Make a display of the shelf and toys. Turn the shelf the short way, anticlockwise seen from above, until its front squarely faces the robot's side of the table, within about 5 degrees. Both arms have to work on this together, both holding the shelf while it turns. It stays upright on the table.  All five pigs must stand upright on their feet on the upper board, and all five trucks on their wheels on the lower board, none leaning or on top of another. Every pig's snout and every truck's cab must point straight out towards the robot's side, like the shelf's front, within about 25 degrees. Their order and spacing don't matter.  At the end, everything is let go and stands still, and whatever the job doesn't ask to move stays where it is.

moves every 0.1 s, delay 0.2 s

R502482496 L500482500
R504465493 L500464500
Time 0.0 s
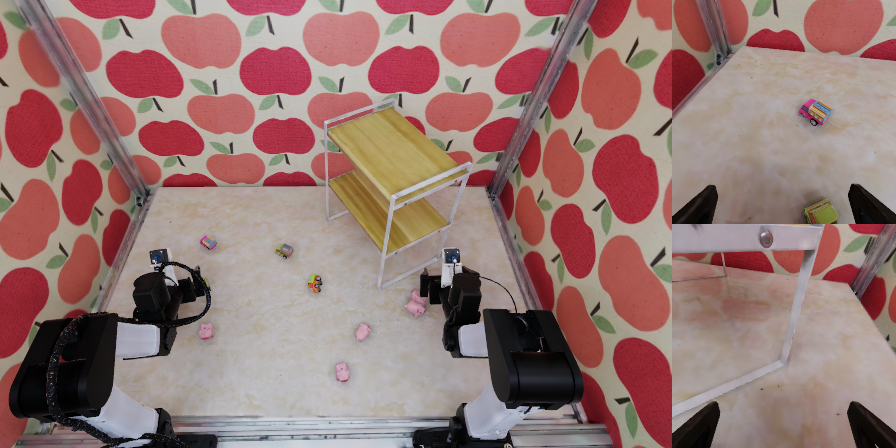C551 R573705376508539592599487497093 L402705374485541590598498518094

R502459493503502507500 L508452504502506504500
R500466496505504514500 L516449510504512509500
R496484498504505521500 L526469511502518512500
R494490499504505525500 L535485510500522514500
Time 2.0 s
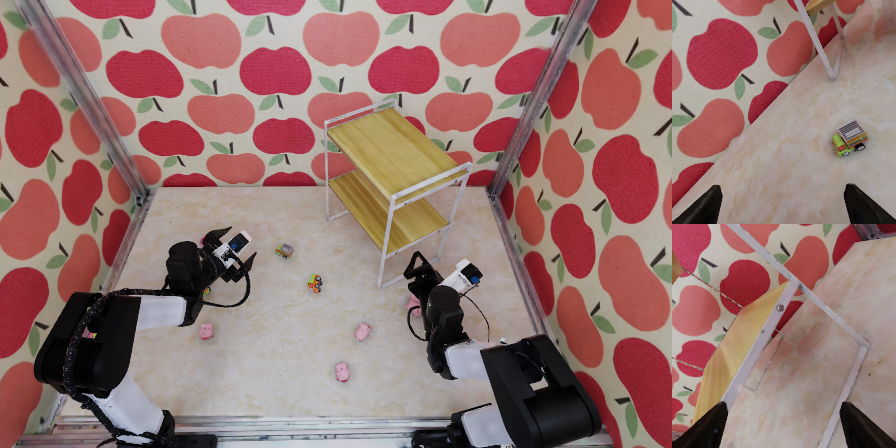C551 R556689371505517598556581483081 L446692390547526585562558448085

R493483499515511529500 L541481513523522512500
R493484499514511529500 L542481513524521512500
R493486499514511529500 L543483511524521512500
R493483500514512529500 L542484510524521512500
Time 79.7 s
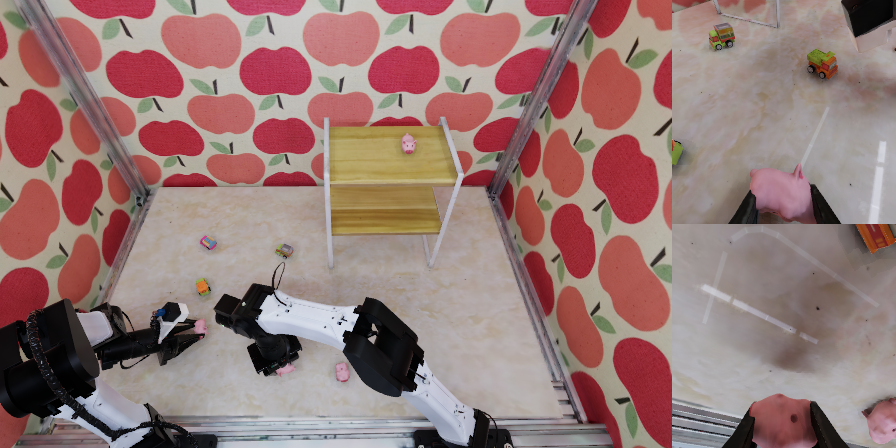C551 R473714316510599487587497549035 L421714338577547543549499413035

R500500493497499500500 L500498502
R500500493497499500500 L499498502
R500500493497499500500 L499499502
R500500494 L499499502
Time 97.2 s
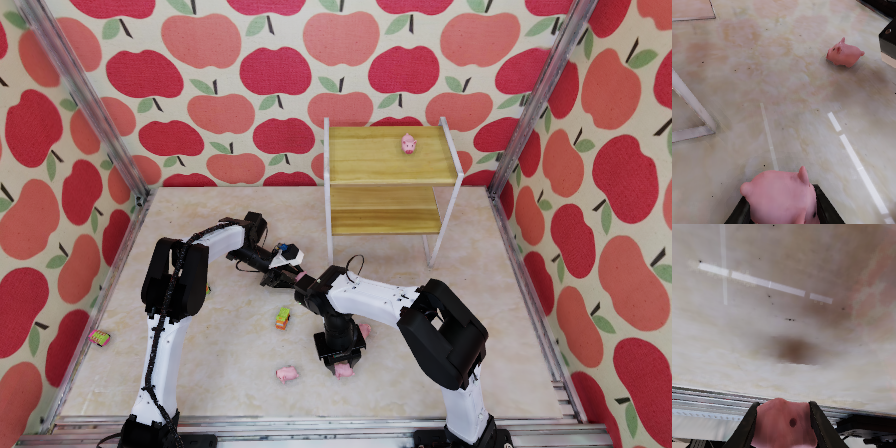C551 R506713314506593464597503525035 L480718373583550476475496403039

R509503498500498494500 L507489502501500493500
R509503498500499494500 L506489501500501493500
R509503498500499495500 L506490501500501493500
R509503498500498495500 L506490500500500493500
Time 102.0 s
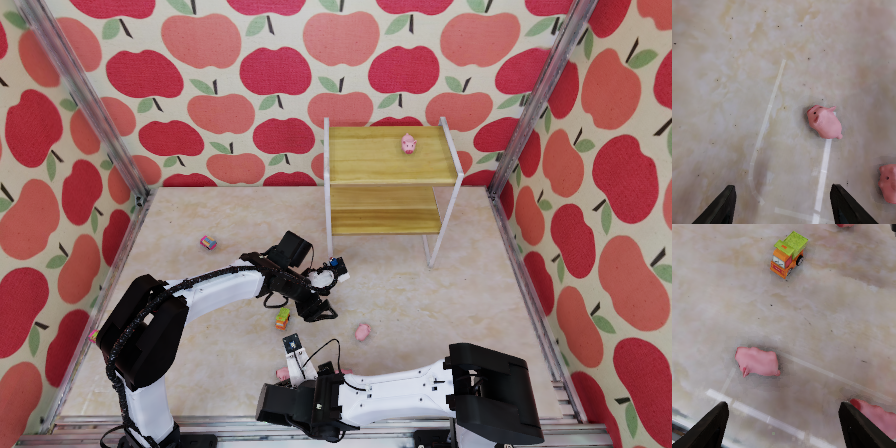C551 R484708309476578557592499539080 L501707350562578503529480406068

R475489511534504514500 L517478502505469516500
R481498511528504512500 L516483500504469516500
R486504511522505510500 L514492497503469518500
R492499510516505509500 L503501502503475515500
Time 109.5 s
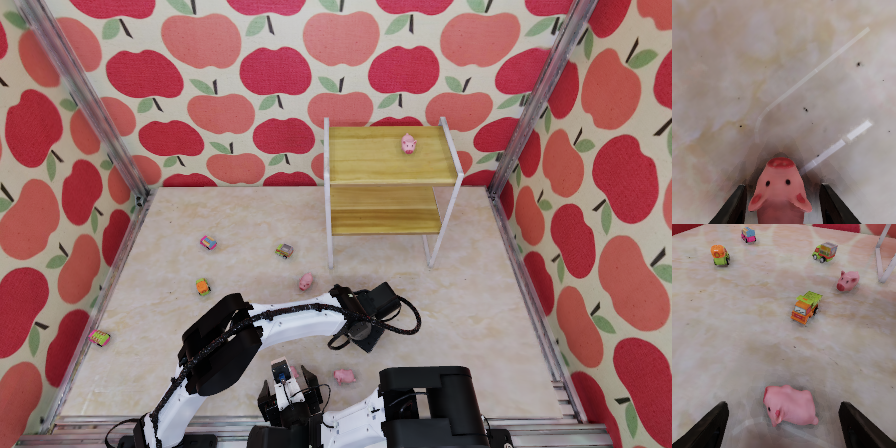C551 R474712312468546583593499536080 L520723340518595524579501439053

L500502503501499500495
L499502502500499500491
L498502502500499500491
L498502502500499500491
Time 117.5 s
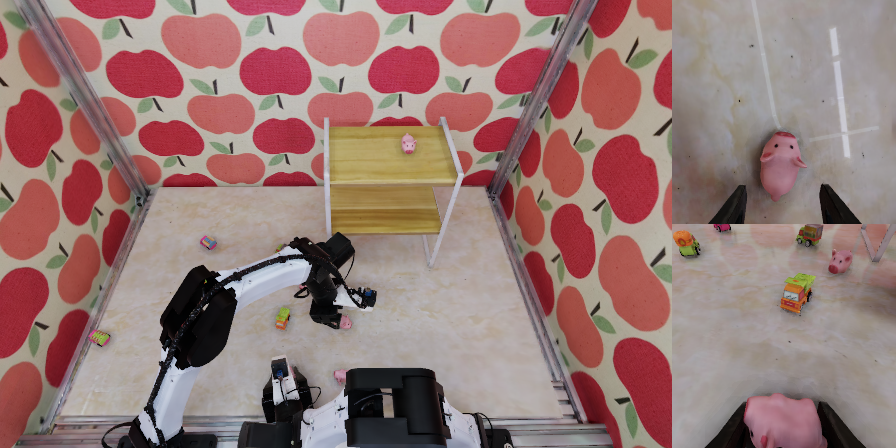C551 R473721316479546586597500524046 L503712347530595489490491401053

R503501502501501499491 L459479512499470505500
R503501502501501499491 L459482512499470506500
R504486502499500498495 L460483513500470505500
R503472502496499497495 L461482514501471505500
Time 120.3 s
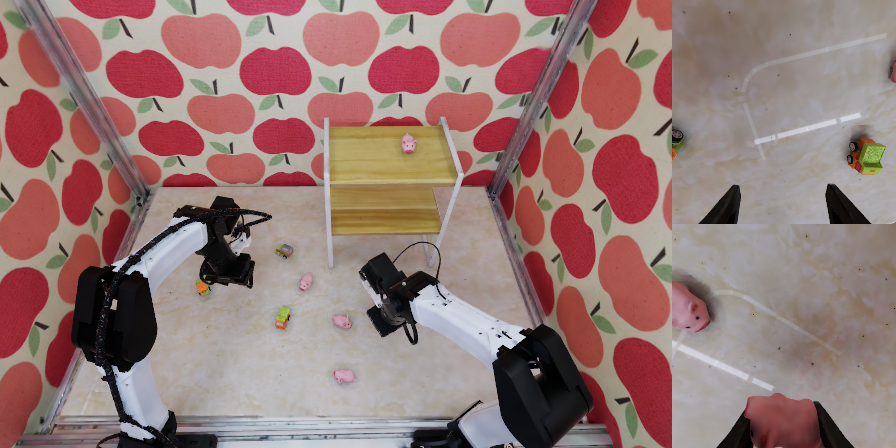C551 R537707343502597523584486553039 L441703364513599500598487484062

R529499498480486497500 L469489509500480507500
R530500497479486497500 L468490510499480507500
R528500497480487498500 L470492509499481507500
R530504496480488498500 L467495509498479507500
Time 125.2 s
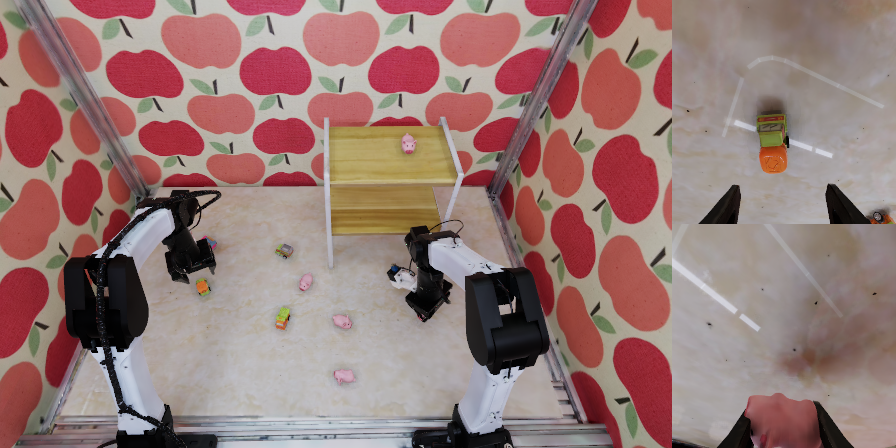C551 R560715349514598487570500571039 L415707371503600498591498542062

hold
hold
hold
hold
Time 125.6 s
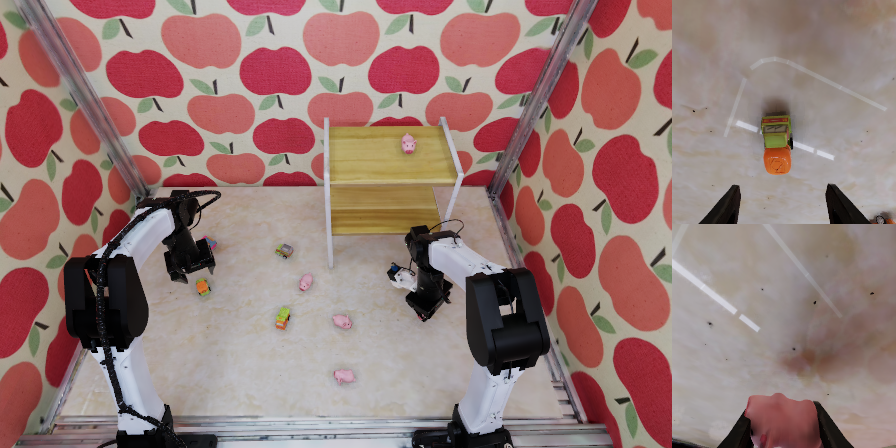C551 R560715349514598487570499571039 L415707371502600498590499543062

R500509501 L497511502500497501495
R500518501 L494522504500494501495
R500523502 L494531504500493500491
R499525505 L494535504500492500491
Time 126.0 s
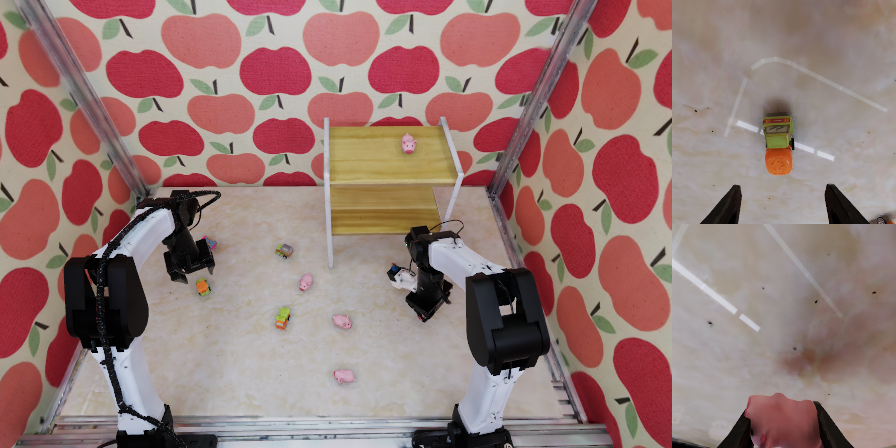C551 R561716348514598487570500571039 L414708371501600498590500544059

R499520507 L495531504501494500494
R499515507 L497526506502496500500
R500510506501500500529 L498516506
R500508505500500500529 L498510505
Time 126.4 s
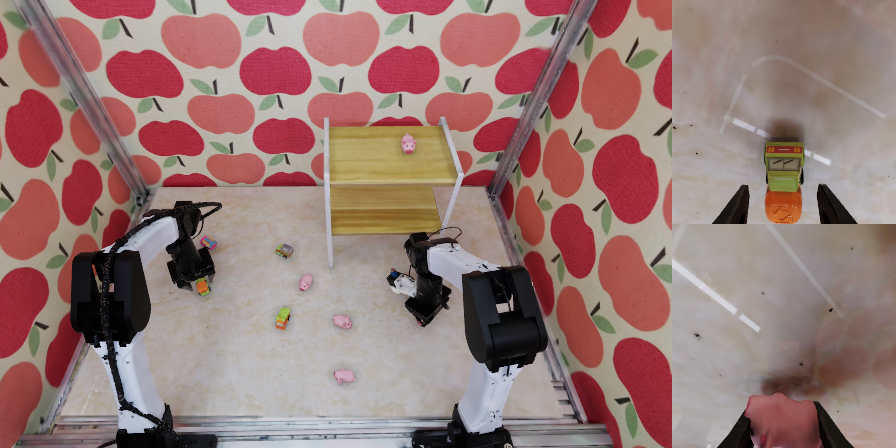C551 R561720348514598487570499571039 L413719371501600497587501550050

R500507502499500500518 L498505503
R500505501 L499503501
R500505502 L499503499
R500505502 L498503499
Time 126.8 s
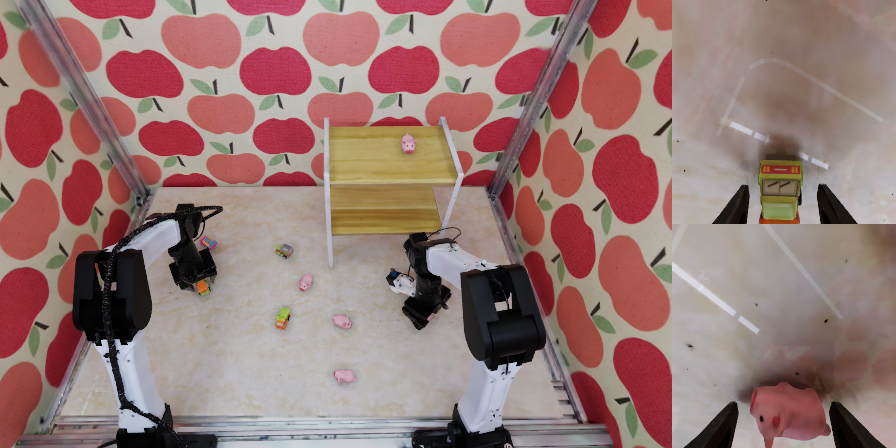C551 R561721349514598488570499571067 L413720372501600499587500550050

R500505502 L499503498499500500495
R500504502 L499503498499500500495
R500504502 L499503499499500500491
R500503502 L499503499499500500491
R500502503 L498503499499500500491
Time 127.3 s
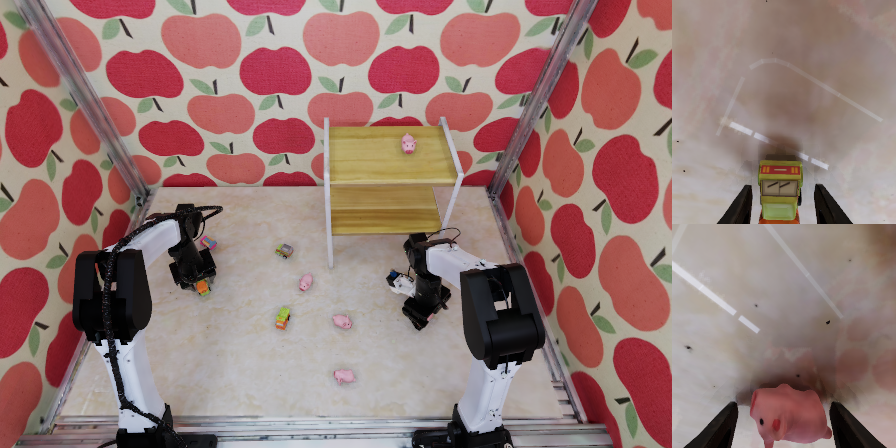C551 R561721349514598487570500571067 L413720372501600499586500550044

R500502502 L498503499499500500491
R500502502 L498503499499500500491
R500501502 L499503499499500500491
R500501502 L499503499499500500491
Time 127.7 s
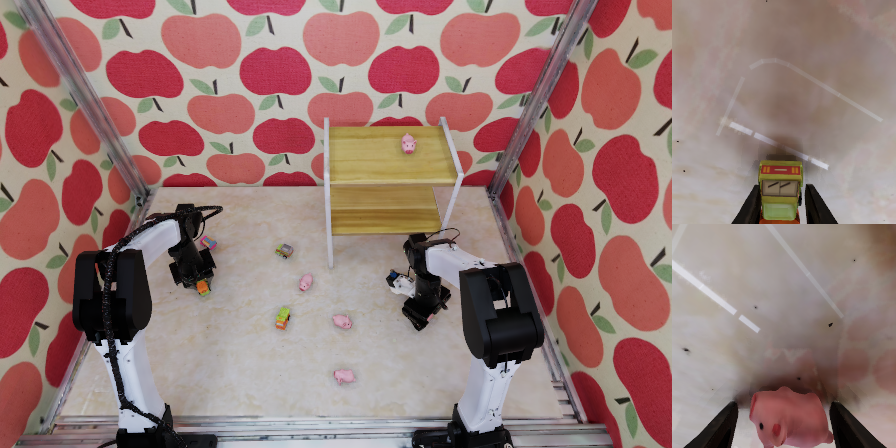C551 R561722349514598487570500571067 L413720372501600499586500550029

R500501502 L499503500499500500491
R500501502 L499503500499500500495
R500501502 L499503500499500500495
R499486503 L499503500500500500495
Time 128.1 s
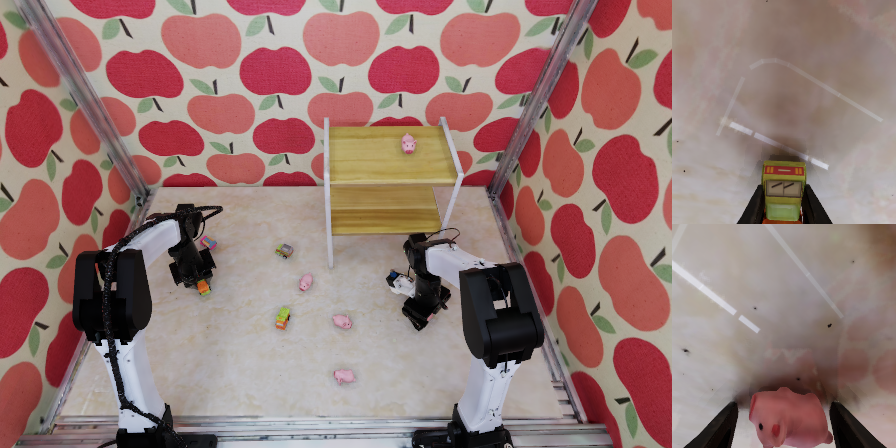C551 R561722349514598487570500571067 L413720372501600499586500550027

R498471504501500501500 L499503500499500500506
R497466504 L499503500
R493460503506496508500 L499503499
R489457499509493514500 L499503500
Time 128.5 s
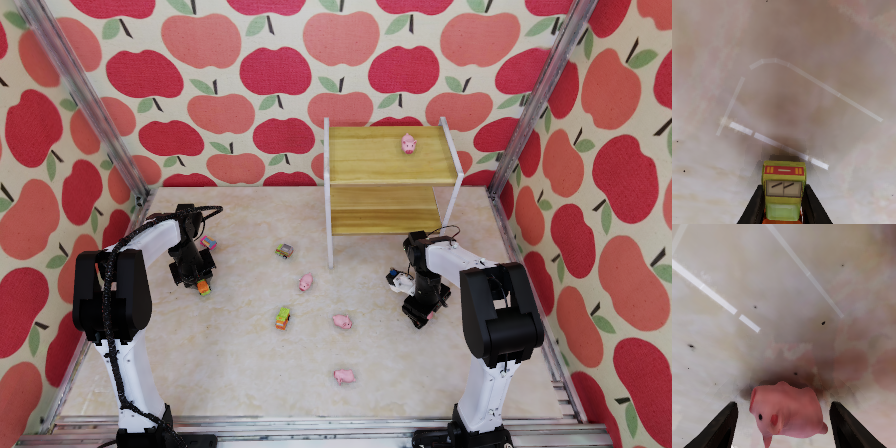C551 R560718350513598487570500571067 L413720372501600499586500550027

R480460498511490519500 L499503500
R472466498512489521500 L499503500
R463479495511488522500 L499503500
R457487495511488523500 L499503500
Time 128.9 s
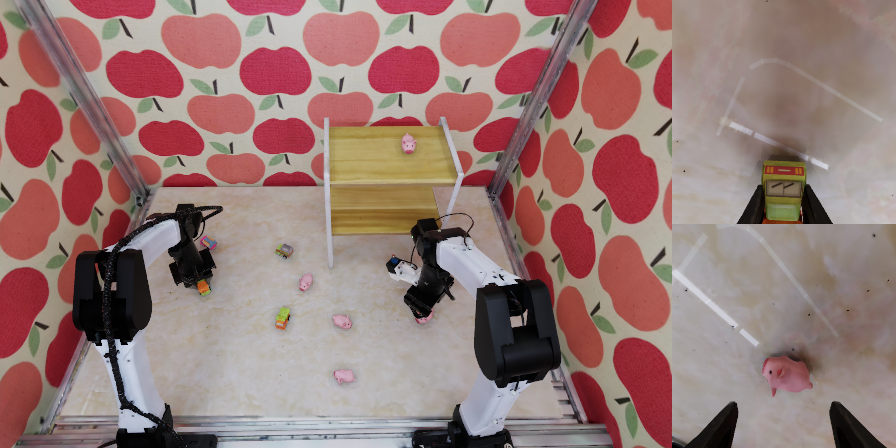C551 R556707351499600499565501576067 L413720372501600499586500550027

R453490498513488524500 L499492500500504500500
R450490502515488525500 L499482499499508500500
R449490505516488526500 L499477499500516500500
R449490507517488526500 L500474500500522500500
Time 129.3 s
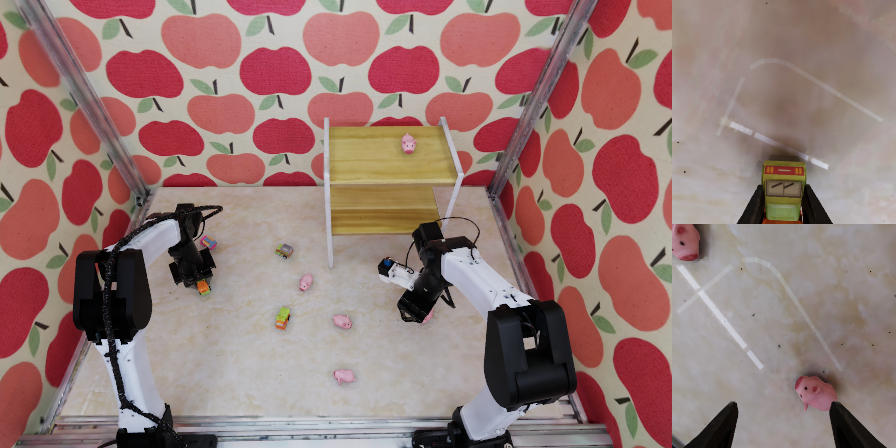C551 R547705348482598503556508582067 L413720372501600498587500550027

R448489508518488527500 L503475499501527500500
R447488508519488527500 L505474499501529500500
R447487508520488528500 L508475500502531500500
R447485509520488528500 L511474501502531499500
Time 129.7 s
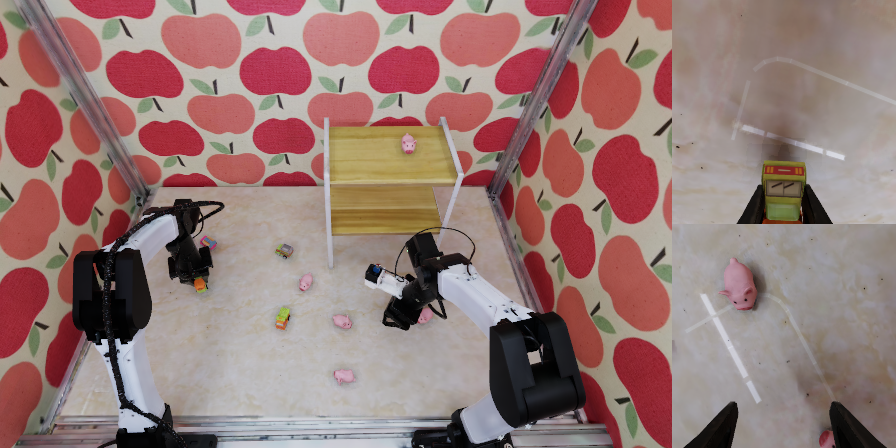C551 R533707346457590510544511589067 L412716372501600496595501530027

R448487510520489529500 L514475501503532499500
R448488512520489529500 L518475501503532499500
R458498512517492524500 L519477501503532499500
R469508512514494518500 L519476502504532499500
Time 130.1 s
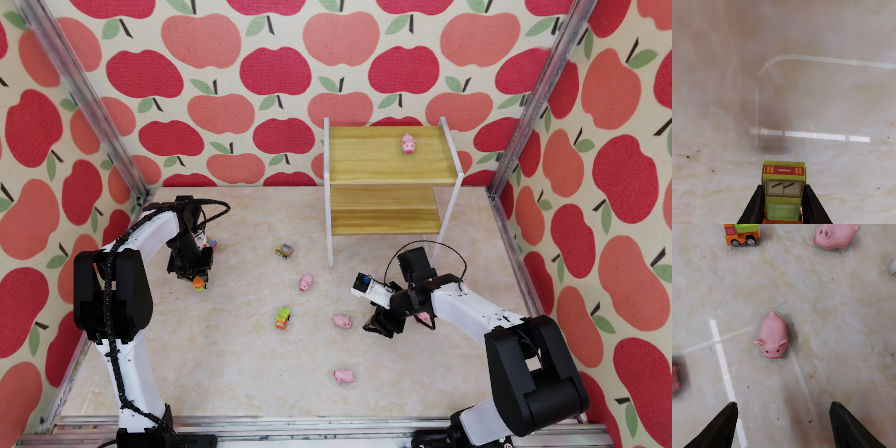C551 R520709345437576515531507595067 L415714372500600495600500503027

R480504512510497513500 L519477503504532499500
R485494512509498510500 L519478502504532499500
R487485511508499508500 L519478503504532499500
R489485508506499507500 L519479503504532499500
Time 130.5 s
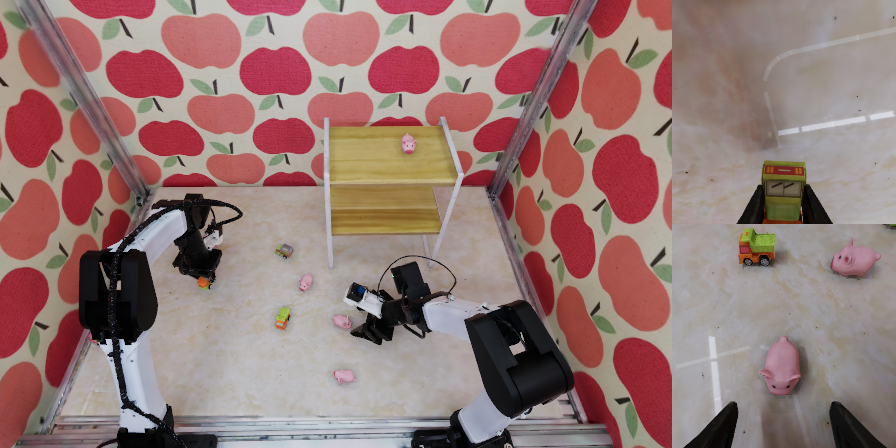C551 R515715345430569516527505596067 L419712372500600494598499478027

R491488505504499506500 L519480503504532498500
R492489503504499505500 L519482502504531498500
R493490503503499505500 L520483502503532498500
R493490503503499505500 L521483502503532498500
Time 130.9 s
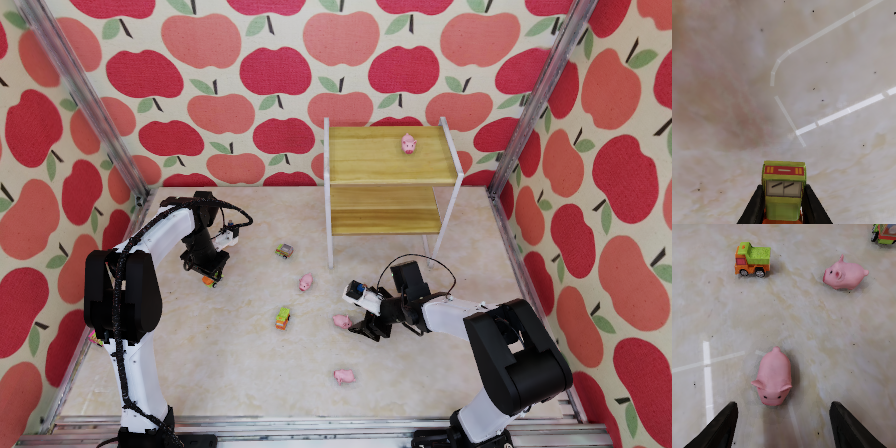C551 R514714347428567519527502596067 L424711372499600495585498448027

R493490502503499505500 L521483503504532498500
R493490502503499505500 L521486502503532498500
R493490502503499505500 L520488501502531499500
R493491502503499505500 L520488502502531498500
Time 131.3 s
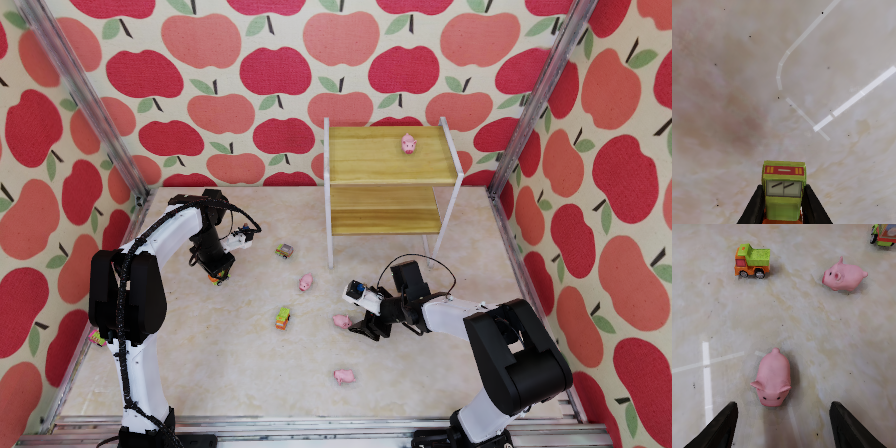C551 R514714347428567519527502596067 L429709372499600496567497426027

R493491502502499505500 L521490501502531498500
R494492502502499504500 L521492500501532498500
R495493501502499503500 L521493500501532498500
R495493501502499503500 L521492501501532498500
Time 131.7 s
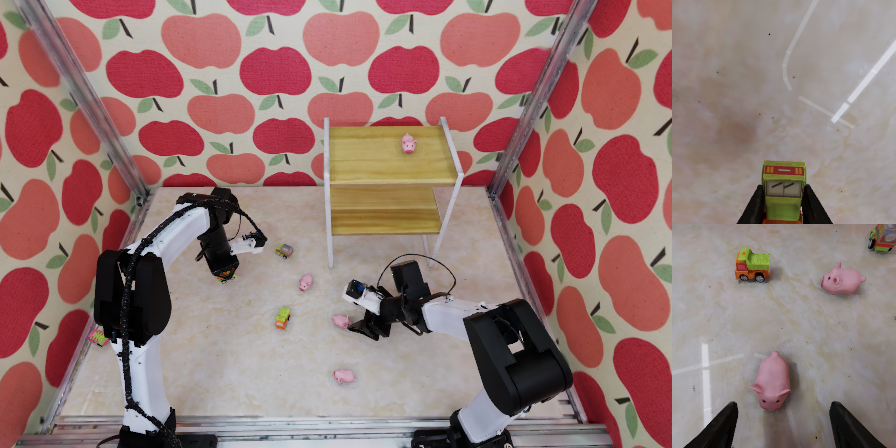C551 R513713347427566519527502596067 L432708373498600497547498412027

R495493501502499503500 L521492501501532498500
R495493501502499503500 L521492501501532498500
R495493501502499503500 L521493500501532498500
R495493501502500503500 L521494499501532498500
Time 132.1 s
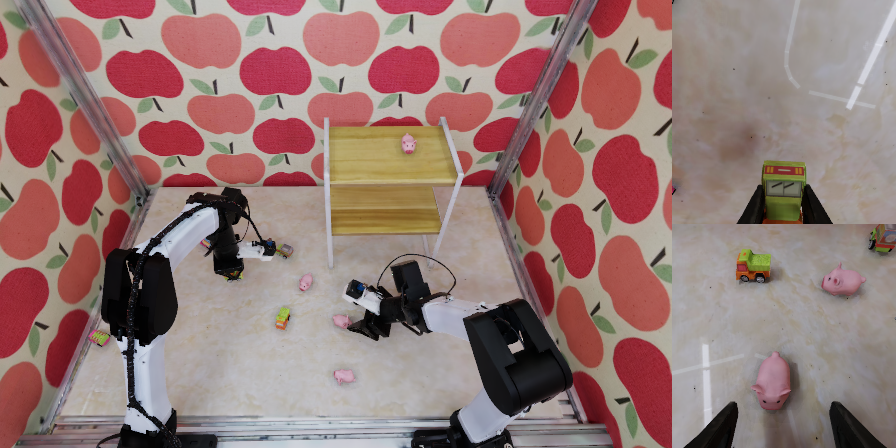C551 R513713347427565519527502596067 L437708373498600497520497402027

R496494501 L521496499501531498500
R498495501 L521497500501531498500
R499495501 L517501501502523498500
R499495501 L513502502502515498500
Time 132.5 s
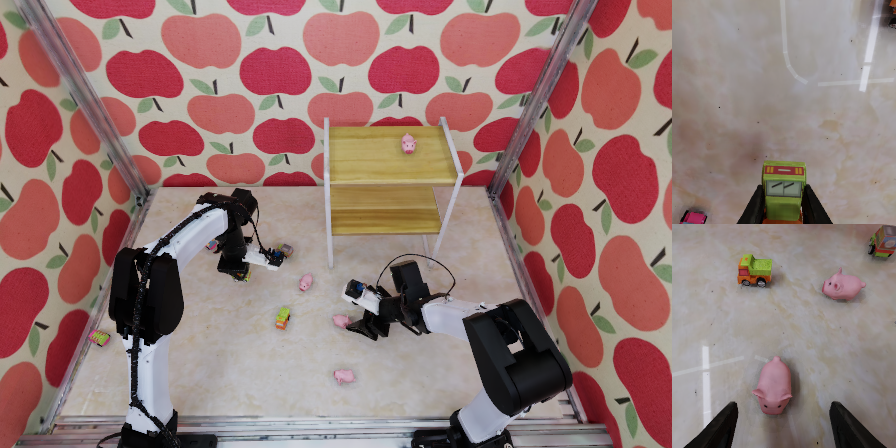C551 R512713347426564519526502596067 L442709373497600496491496400027

R499495501 L509503502502509498500
R499496501 L508505500502506498500
R499495501 L507507498501504498500
R499496501 L508507498501503498500
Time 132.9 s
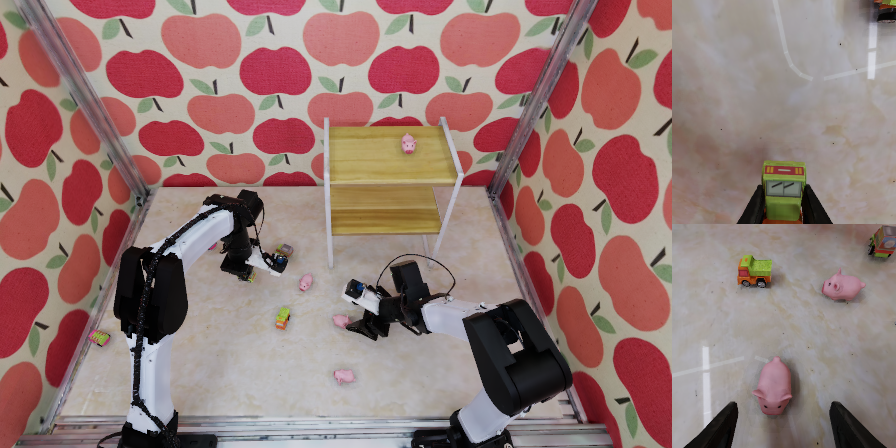C551 R512713347426564519526502596067 L444711374497600497478497403027

R499496501 L509506499501503498500
R499496501 L508504499501503498500
R499497501 L508501498501503498500
R499496501 L507499498501503498500
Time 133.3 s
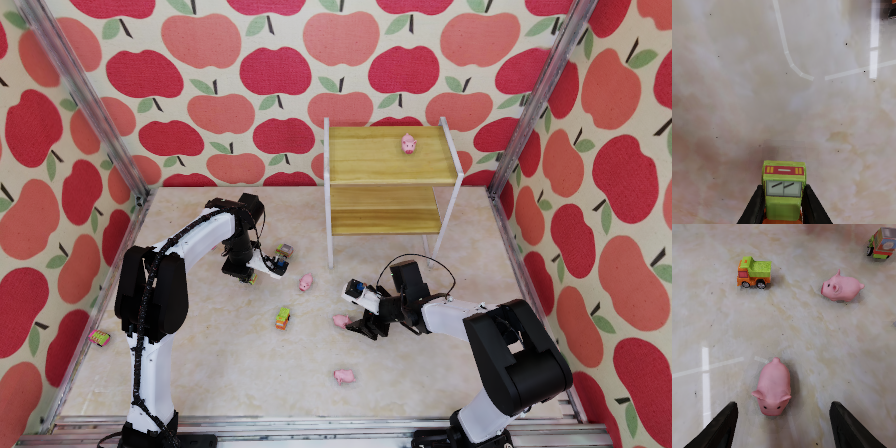C551 R512712348426564519527502596067 L444714374497600498477497403027

R499497501 L507498498501503498500
R499497501 L507498497500503498500
R499497500 L507498496
R499497500 L506497496
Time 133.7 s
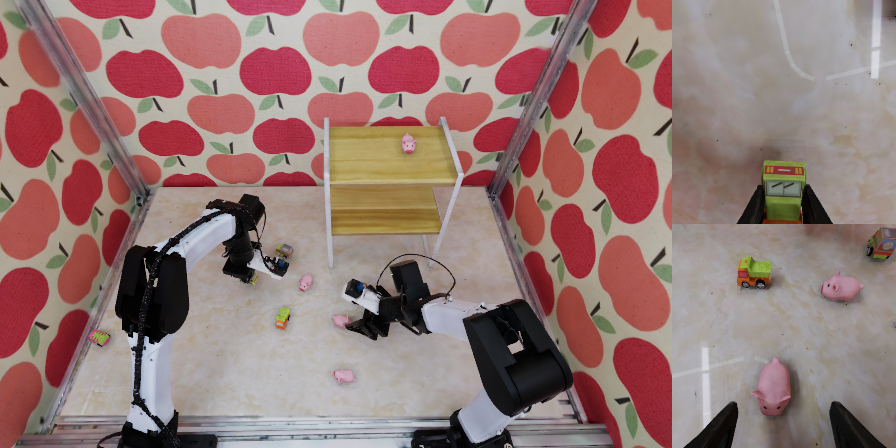C551 R512712348425564519527502596067 L444714375498600498477498403027

R499497500 L507497496
R499497500 L507497496
R499497501 L507497496
R500497501 L507497496
R500498501 L507497496
R500498500 L506497497
L504497497
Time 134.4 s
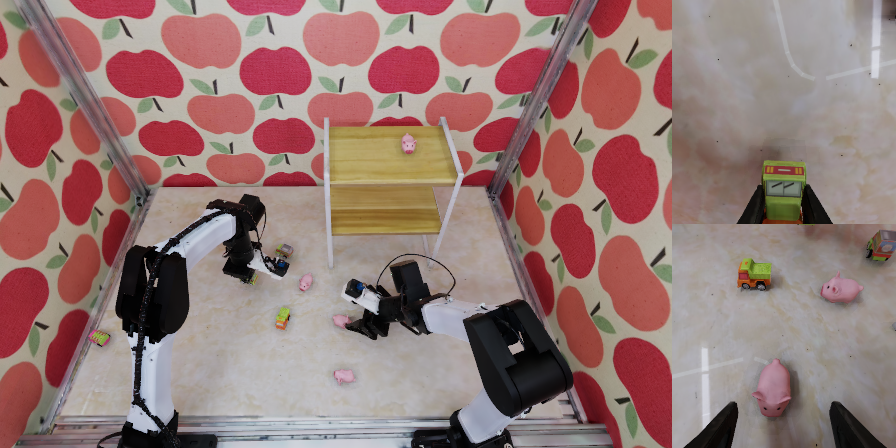C551 R512712348425563520526501596067 L445714374498600498476498403027

L503497498
L502497498
L502497499
L502496499
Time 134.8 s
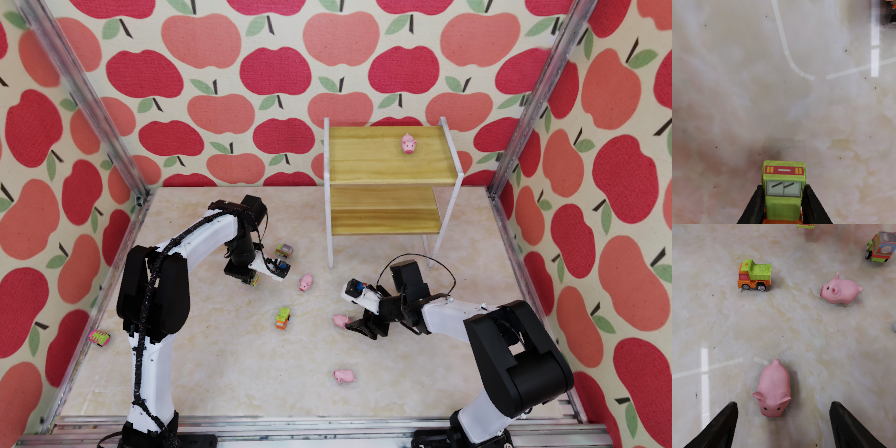C551 R512712348425563520526501596067 L445715374497600498474497403027

L502496499
L503496499
L502496499
L503496499
L502496499
L503496499
R496505497500505500495 L503496499
R491511493500510500495 L502496499
R488519496500509499491 L502496499
R489521507502508499491 L503496499
R492520518504507499491 L503496499
R495523517503506498495 L503496499
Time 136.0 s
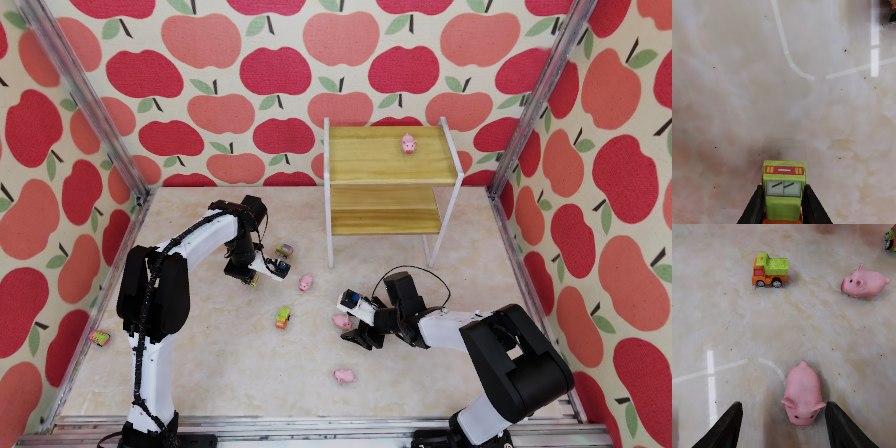C551 R508715342425563520529504596058 L445715374497600498474497403027

R498516512503505498500 L502496499
R499508510503504498500 L503496499
R501504509503504498495 L503504499
R502505507502503498495 L503512499
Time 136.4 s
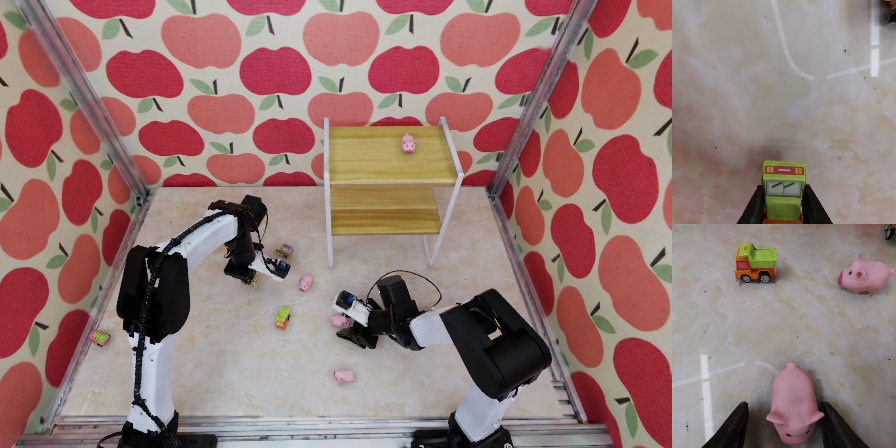C551 R506720345425562523532503595052 L445715374498600498474497403027

R502506506501503498491 L504517499
R503507505500502497491 L504517502
R503507504500502497491 L505512504
R503507504500502497491 L504508504
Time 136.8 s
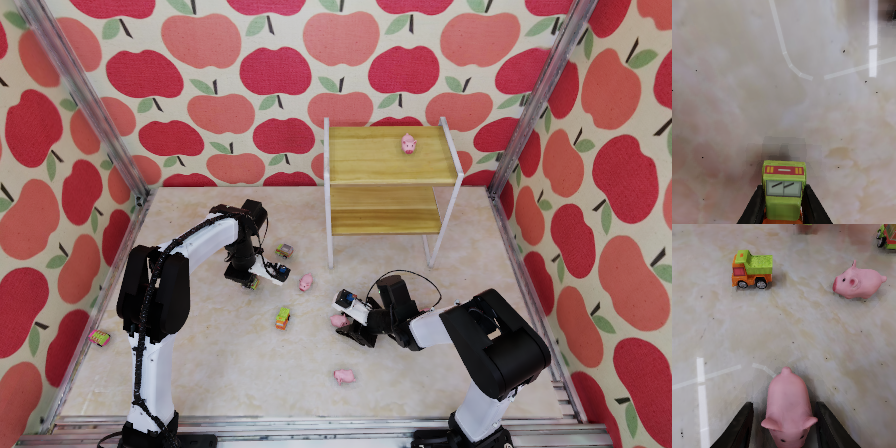C551 R506720346425561525533502595041 L445718373497600497474496403027

R503508504500502497491 L504504502501499498524
R503507504500502497491 L504503501501499499524
R503507504500502497491 L503503500500499499515
R503508504500502497491 L503502501
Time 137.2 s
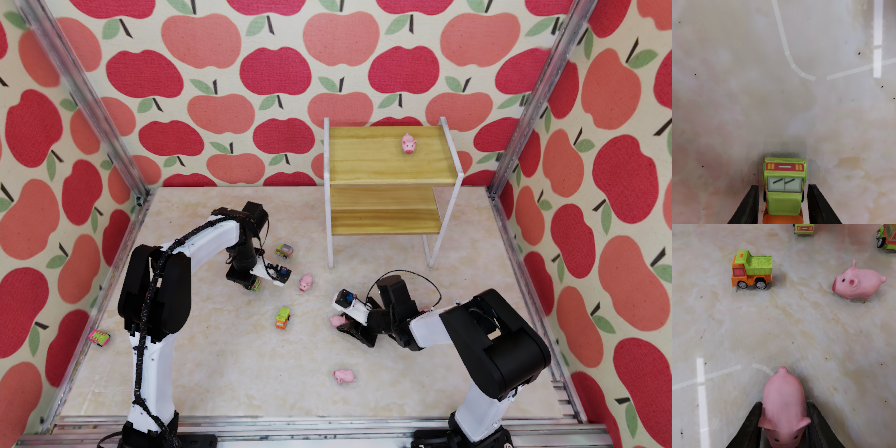C551 R506720346425561525533502595030 L445720373498600498474498403043

R503507504500502497491 L502501501
R503507504500502497491 L502501501
R503507504500502497495 L502501501
R503508504500502497495 L502501501
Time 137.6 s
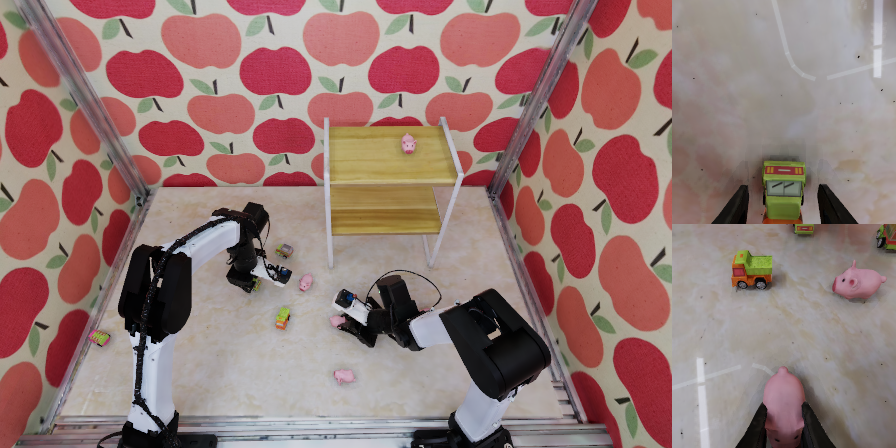C551 R506720346425561525533502595023 L446720373498600498474498404050

R503507504500502497495 L502501501
R503507504500502497506 L502501501
R503491504500504497500 L502484501
R503476504500506497500 L501466501500501499500
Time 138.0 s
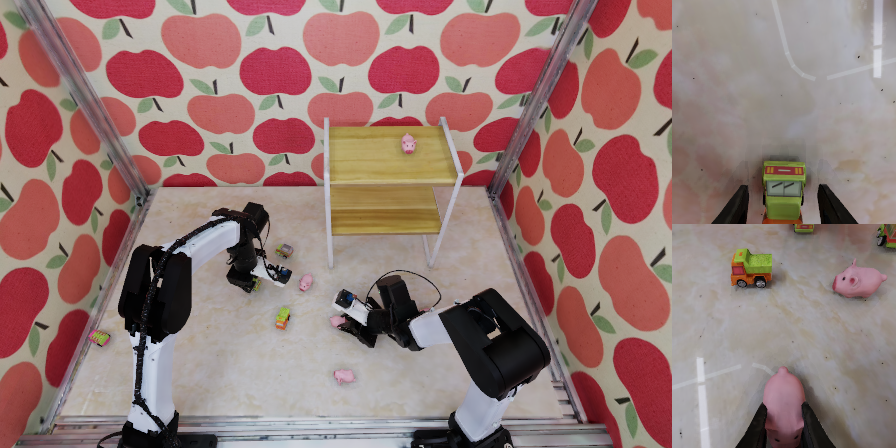C551 R506720346425562525533502594023 L446720373498600498474498403050

R509456508500512498500 L508450494503508501500
R514441512501517498500 L514441485505516503500
R519444516499519498500 L520450473505520504507
R523455516497519497500 L522457471506520505507
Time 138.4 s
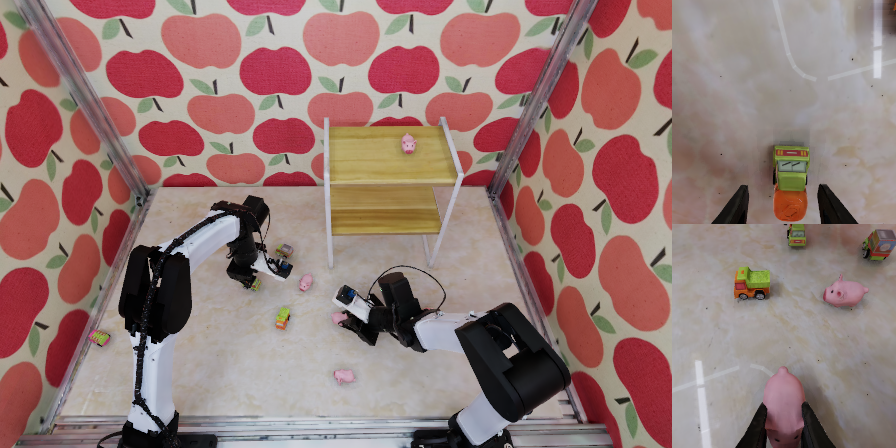C551 R507708346427560531539500592023 L448713373498600498470498405050

R526466514494518496500 L520469471507518505500
R523482510494514495500 L508482477505513505500
R524477511496514496500 L508488478505512505505
R524471513497515497500 L512488480507513505505
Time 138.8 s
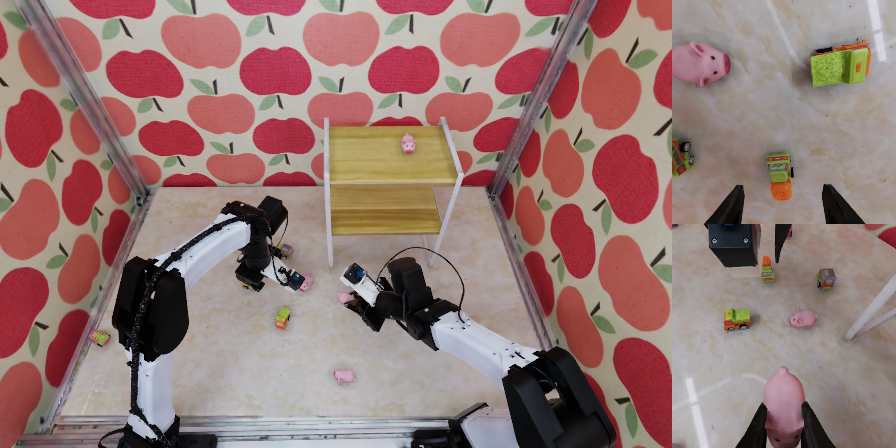C551 R511695349431560541551500586023 L458705365496600503453501412057

R527461517499517498500 L518487478509515504500
R521467515500513498500 L515485485509512503500
R522468514500513498500 L515485486509512502505
R524469513498514498500 L516486486509512503505
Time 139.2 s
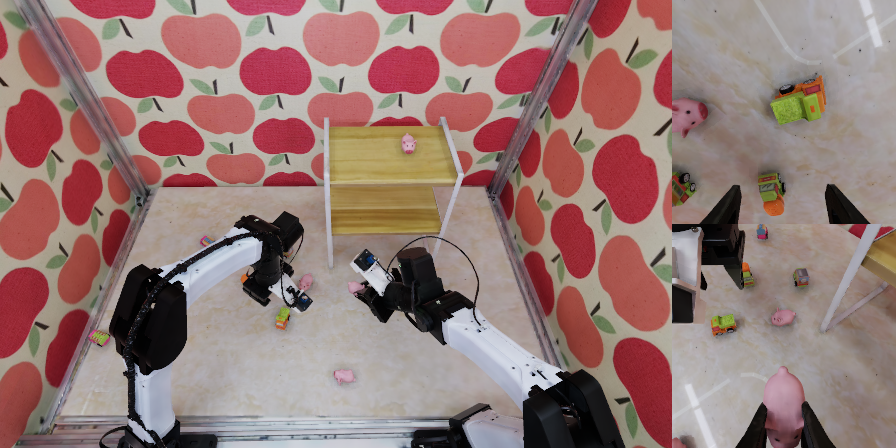C551 R517687352437562547560501580023 L464705356492600504442499419061

R528461515499516498500 L519488480509514503500
R522465513501513498500 L515487485508512502500
R523465512501513498500 L515487485509512502505
R525467511499514498500 L516486485509512502506
